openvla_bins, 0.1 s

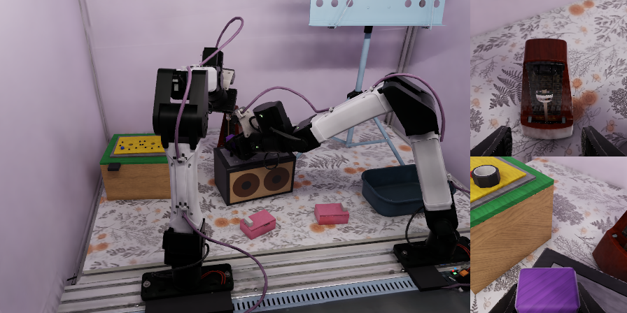R -9 -36 1054, -68 0 73, 67 -41 62, 26. L -32 -152 1134, 20 16 97, 97 14 -22, 39. Camera 688, 1 -85 -52

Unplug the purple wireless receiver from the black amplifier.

128 129 128 128 128 127 56 128 128 128 128 128 128 110
